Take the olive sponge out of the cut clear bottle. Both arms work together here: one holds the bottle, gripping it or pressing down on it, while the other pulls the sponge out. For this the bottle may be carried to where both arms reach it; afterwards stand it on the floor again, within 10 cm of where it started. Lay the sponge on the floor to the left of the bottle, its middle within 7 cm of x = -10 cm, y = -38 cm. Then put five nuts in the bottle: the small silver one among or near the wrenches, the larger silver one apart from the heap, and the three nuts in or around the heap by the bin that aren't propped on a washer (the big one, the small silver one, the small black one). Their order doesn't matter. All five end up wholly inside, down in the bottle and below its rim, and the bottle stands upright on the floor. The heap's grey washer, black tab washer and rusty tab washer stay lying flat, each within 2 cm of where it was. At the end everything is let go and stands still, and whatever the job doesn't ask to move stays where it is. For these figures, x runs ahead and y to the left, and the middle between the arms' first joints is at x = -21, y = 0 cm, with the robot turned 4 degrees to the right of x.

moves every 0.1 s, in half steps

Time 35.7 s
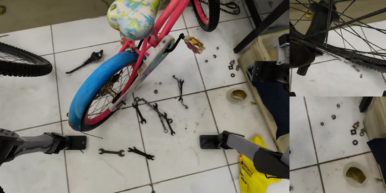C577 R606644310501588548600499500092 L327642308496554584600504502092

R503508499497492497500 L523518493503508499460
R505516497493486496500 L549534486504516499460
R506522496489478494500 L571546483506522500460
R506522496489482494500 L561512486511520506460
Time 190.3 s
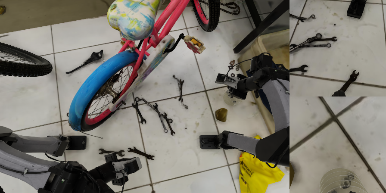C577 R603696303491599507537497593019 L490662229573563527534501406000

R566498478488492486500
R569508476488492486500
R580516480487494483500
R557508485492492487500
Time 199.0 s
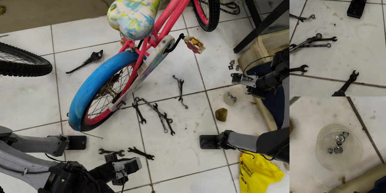C577 R618685300502600500534500594028 L490662229573563527534501406000

done
